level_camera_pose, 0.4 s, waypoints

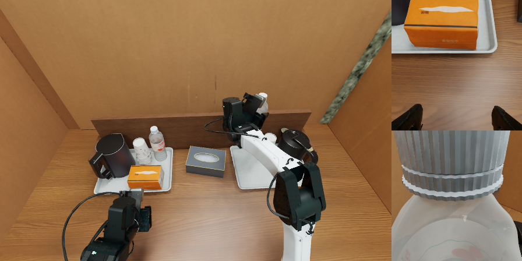R 251 509 587, 75 15 64, 65 -1 -76, 62. L -207 667 255, -2 70 71, 100 0 3, 54. Camera 820, -1 73 69, 100 2 0
R563627397575515564565499424062 L448667314498570571600500503054

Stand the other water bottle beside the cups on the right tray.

R563648397576517563565493424050
